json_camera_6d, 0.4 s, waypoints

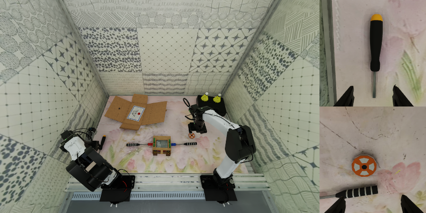R 265 192 848, 7 65 75, 100 -2 -7, 72. L -436 270 777, 1 35 94, 100 0 -1, 49. Camera 859, 0 -63 -77
{"right": {"position": [0.265, 0.192, 0.848], "rotation": [0.030, -0.757, 0.653, 0.997, -0.022, -0.071], "gripper": 0.072}, "left": {"position": [-0.436, 0.270, 0.777], "rotation": [0.002, -0.938, 0.347, 1.000, -0.001, -0.008], "gripper": 0.049}}

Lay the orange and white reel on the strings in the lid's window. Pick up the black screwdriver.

{"right": {"position": [0.254, 0.188, 0.852], "rotation": [0.020, -0.765, 0.643, 1.000, 0.019, -0.009], "gripper": 0.072}, "left": {"position": [-0.436, 0.270, 0.777], "rotation": [0.002, -0.938, 0.347, 1.000, -0.001, -0.008], "gripper": 0.050}}
